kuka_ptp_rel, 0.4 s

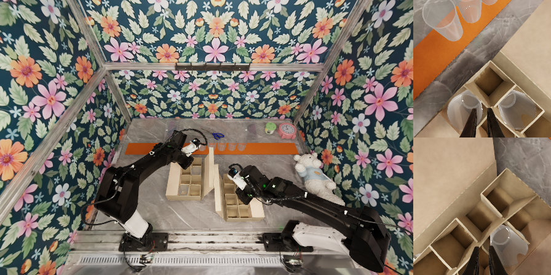R joints 48 66 40 -35 0 1, 188 -105 104, 33 36 -87, 72 -69 -1, 12. L joints -23 93 64 -32 12 21, 349 127 106, 34 -35 -87, -73 -69 -1, 12. Camera -125 41 883, 63 0 -78, 0 -100 0

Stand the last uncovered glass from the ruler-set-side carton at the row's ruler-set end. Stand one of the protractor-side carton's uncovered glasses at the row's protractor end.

R: PTP_REL {A1 -0.19, A2 -0.03, A3 -0.04, A4 -0.11, A5 -0.02, A6 -0.07}
R: GRIP(11.3)
L: PTP_REL {A1 0.06, A2 -0.09, A3 -0.30, A4 0.24, A5 -0.05, A6 -0.28}
L: GRIP(11.2)
